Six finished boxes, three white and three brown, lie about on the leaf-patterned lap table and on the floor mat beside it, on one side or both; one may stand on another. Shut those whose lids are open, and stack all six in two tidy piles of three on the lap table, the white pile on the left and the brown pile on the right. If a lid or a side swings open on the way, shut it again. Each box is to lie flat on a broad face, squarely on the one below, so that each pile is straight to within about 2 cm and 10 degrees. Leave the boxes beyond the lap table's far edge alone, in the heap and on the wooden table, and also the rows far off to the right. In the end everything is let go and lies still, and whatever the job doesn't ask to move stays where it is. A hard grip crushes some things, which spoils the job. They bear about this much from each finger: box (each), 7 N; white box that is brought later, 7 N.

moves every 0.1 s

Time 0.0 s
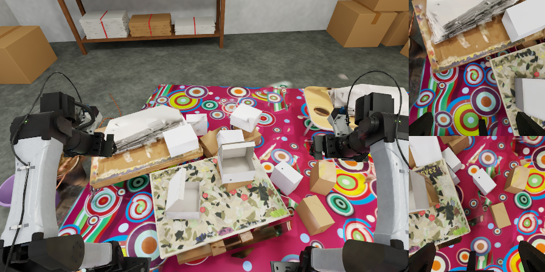C547 R593628349501588547600502494092 L415628355502587549600499498092

R492499509501499500460
R484498518501498499460
R474497525502498499460
R469494528503499499477
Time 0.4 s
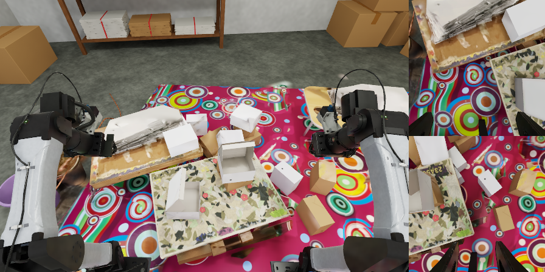C547 R587630354498589546600502500037 L415628355502587549600499498092

R473491524504502499489
R472488522505503499500
R470488522505504499500
R467488522505504499500
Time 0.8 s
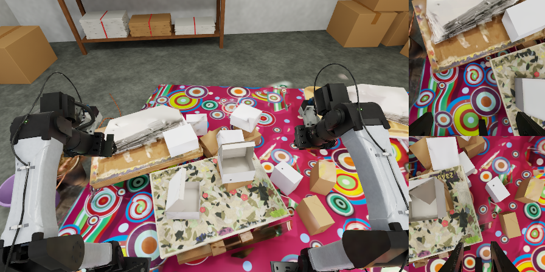C547 R577629360498588547600501503031 L415628355502587549600499498092

R467489523505504499500
R466489523505504499500
R467488523506504499500
R466489524507503500500
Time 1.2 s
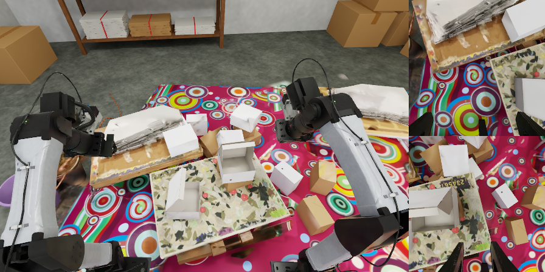C547 R562627367498587549600499505031 L415628355502587549600499498092

R466490524507502500500
R466491524507501500500
R464492523508500500500
R463493522508500500500
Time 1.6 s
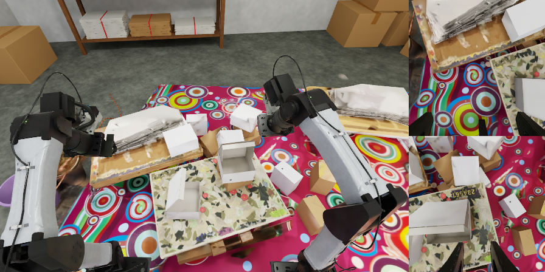C547 R550627374497585553600499508031 L415628355502587549600499498092

R463494520508499500500
R463498519508499501500
R463502518508499501500
R467503515507499501500
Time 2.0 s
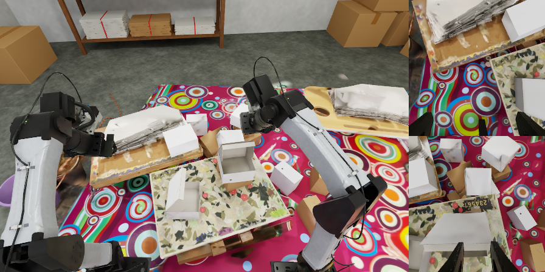C547 R537627380493580559599499512031 L415628355502587549600499498092

R475510511505500501500
R482515508503501500500
R488520504501501499500
R490517502
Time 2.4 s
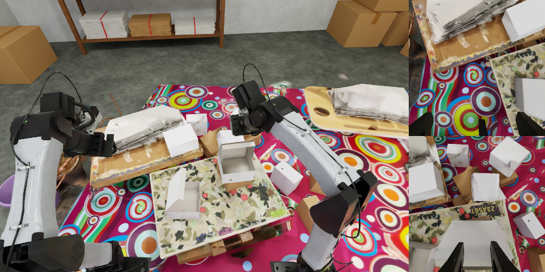C547 R530632382491578562599500514031 L415628355502587549600499498092

R494515501
R496511501
R498509500
R499507499
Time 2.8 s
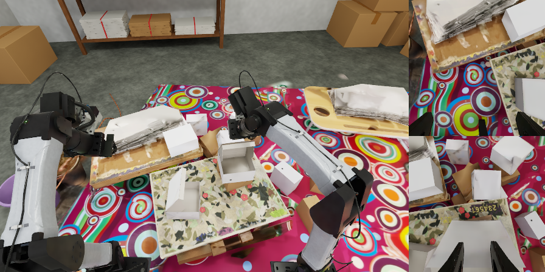C547 R529636383492579561599499514031 L415628355502587549600499498092

R499505499
R499504498
R499499497503501501500
R500495497503501501500
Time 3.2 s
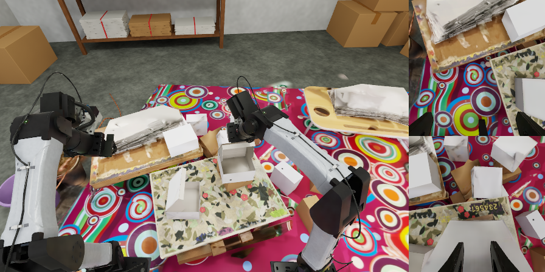C547 R529641383493580560599498514031 L415628355502587549600499498092

R501491497504501502500
R500488497504501502500
R501488496504501501500
R501487497504501502500
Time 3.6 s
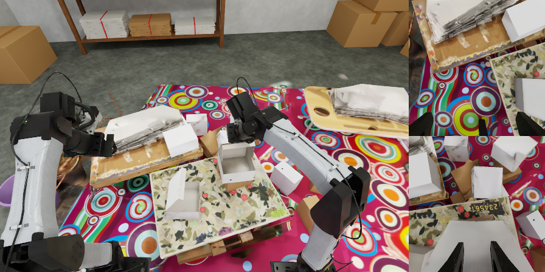C547 R528641383493580560599498514031 L415628355502587549600499498092

R501489497503501501500
R501493499
hold
hold
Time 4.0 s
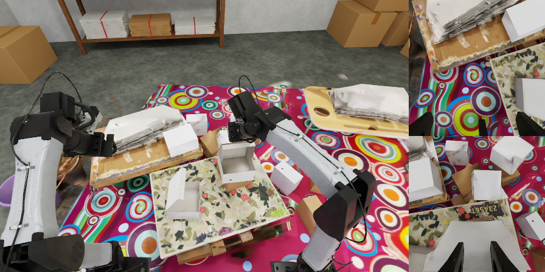C547 R529638382492578562599499513031 L415628355502587549600499498092

hold
R500508497
R500515493
R502523484
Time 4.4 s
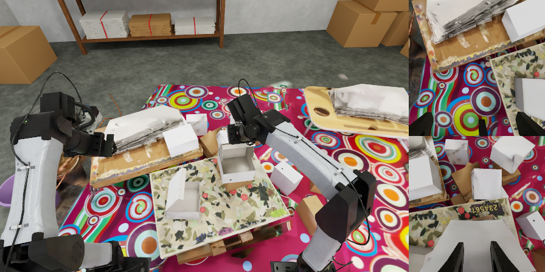C547 R529642381492578563599499513031 L415628355502587549600499498092

R504524477
R505525472
R505527472
R505532474
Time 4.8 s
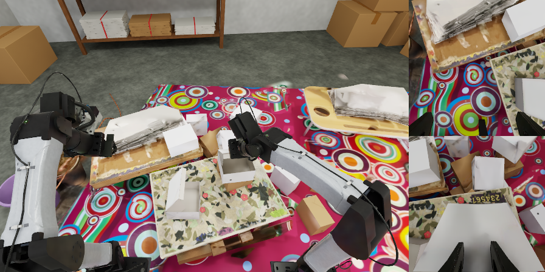C547 R530650372492577563599499514031 L415628355502587549600499498092

R505536477
R504526486
R504524490
R502522494
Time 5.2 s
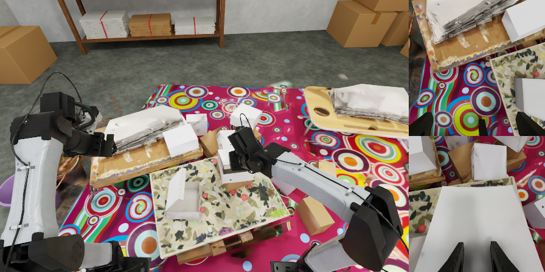C547 R530658368492578563599499514031 L415628355502587549600499498092

R503523492
R503522493
R503518495
R502515497
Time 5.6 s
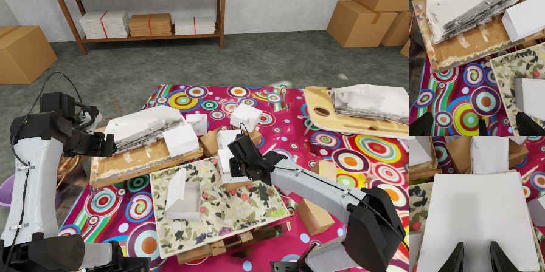C547 R531666366492578563599499513031 L415628355502587549600499498092

R502513497499500499500
R502510497
R502509497498500499500
R502510497497499499500
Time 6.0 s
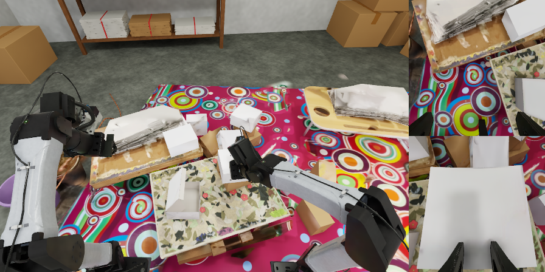C547 R531668365493578562599499513031 L415628355502587549600499498092

R502511496497499498500
R502513495496499498500
R502511496497499498500
R502511496497499498500
R502511496497499498500
R502511496497499498500
R502511496497499498500
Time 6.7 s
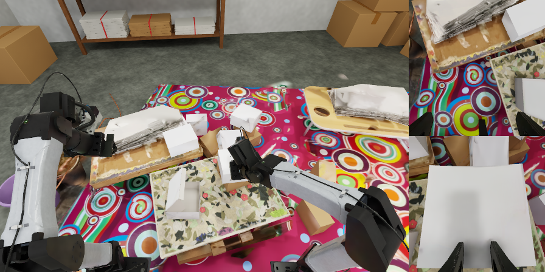C547 R531668365493578562599499513031 L415628355502587549600499498092

R502511496497499498500
R502511496496499498500
R502510496496499498500
R500501499497499498500
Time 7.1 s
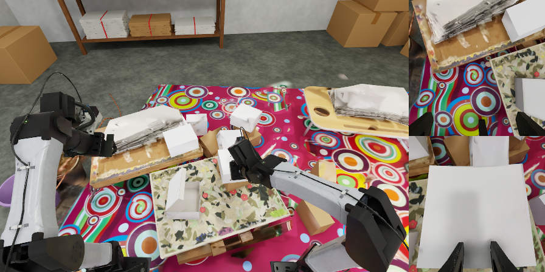C547 R531668365493578562599499513031 L415628355502587549600499498092

R498492501497499498500
R491478504497497499500
R484465509499494500500
R471456512503488503500
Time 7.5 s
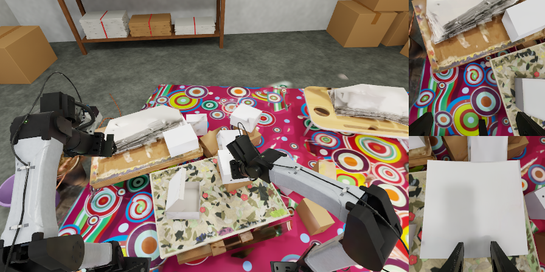C547 R531665363495582557599495515031 L415628355502587548600499498092

R461452510505483505500
R456458503504478504500
R455464499502475503500
R456468496501473503500
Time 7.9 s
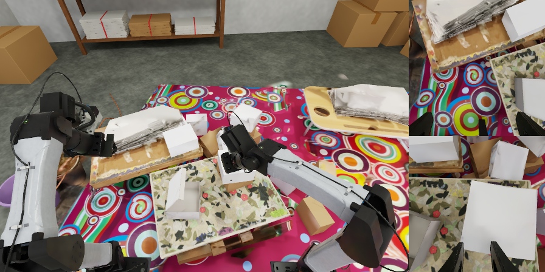C547 R521654363482581556594497534031 L415628355502587548600499498092

R456469496501472503500
R456470495501471504500
R457471494501471504500
R458473493500471503500
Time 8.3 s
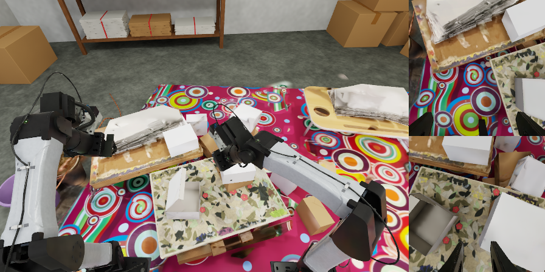C547 R510648361468581549582499557031 L415628355502587548600499498092

R458474493500470503500
R457477493501470504500
R457479492501470505500
R456481490501470505500
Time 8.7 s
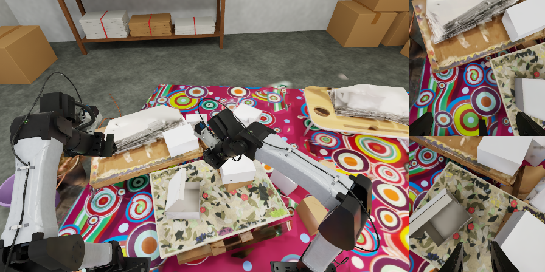C547 R500645358457582537565500576031 L415628355502587548600499498092

R455483489501470505500
R454486487501470505500
R453488486502470505500
R452491484502470506500
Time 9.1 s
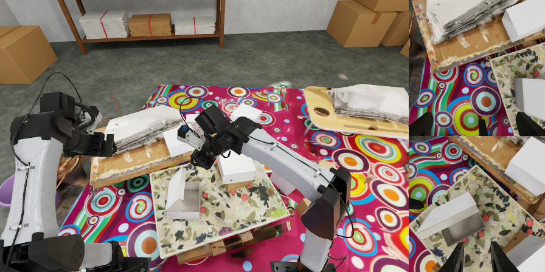C547 R489644355449583524545502589031 L415628355502587548600499498092

R451493482503470507500
R453499480503471507500
R456503480503473507500
R466500486502480506500
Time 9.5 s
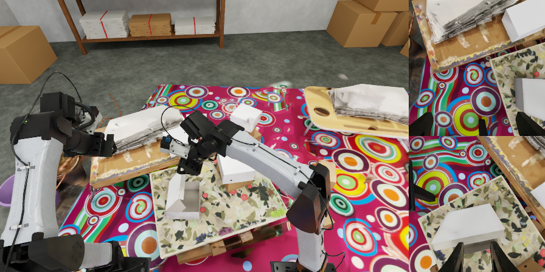C547 R477647349443582510520502598031 L415628355502587548600499498092

R472502491502484507500
R477503494503488507500
R480506494502490506500
R485513492500491503500
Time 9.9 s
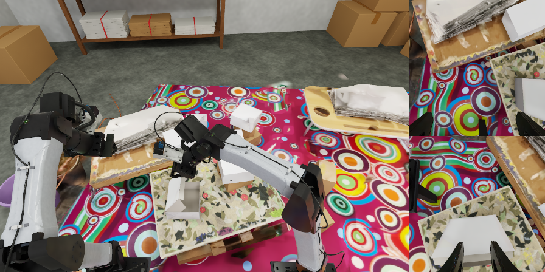C547 R470650347439579505508500600031 L415628355502587548600499498092

R488513494499493503500
R490512496499494503500
R492511497499495502500
R492509497499496503500
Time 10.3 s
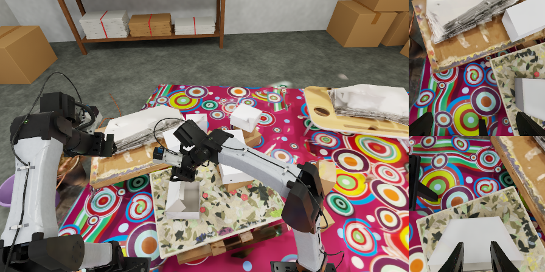C547 R469655346439579503505500600031 L415628355502587548600499498092

R492508497499496503500
R493508496499496502500
R493504497500496503500
R492500498500496503500
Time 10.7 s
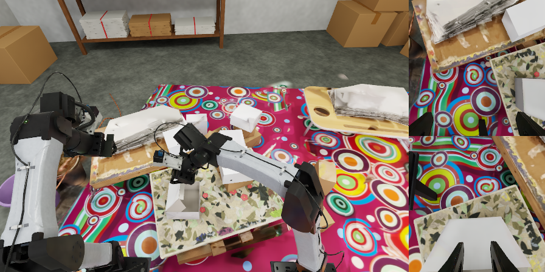C547 R469658346439579503505500600031 L415628355502587548600499498092

R493498498500497503500
R493496498500497503500
R493496498500497503500
R493496498500497503500
R494496499500497503500
